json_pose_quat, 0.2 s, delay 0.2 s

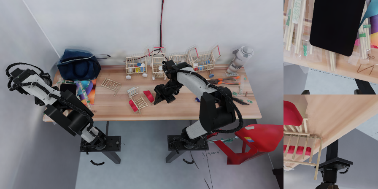R 178 -63 115, -26 51 -82, -83 -56 -9, 0. L 183 444 149, 18 4 -98, 26 -97 1, 46. Camera -193 18 894, 48 -1 -88, -1 -100 0
{"right": {"position": [0.178, -0.063, 0.115], "rotation": [0.176, -0.848, 0.437, 0.244], "gripper": 0.000}, "left": {"position": [0.183, 0.444, 0.149], "rotation": [0.009, -0.987, -0.131, -0.094], "gripper": 0.046}}

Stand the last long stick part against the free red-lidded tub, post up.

{"right": {"position": [0.180, -0.055, 0.122], "rotation": [0.218, -0.848, 0.418, 0.241]}, "left": {"rotation": [0.008, -0.987, -0.131, -0.095], "gripper": 0.048}}
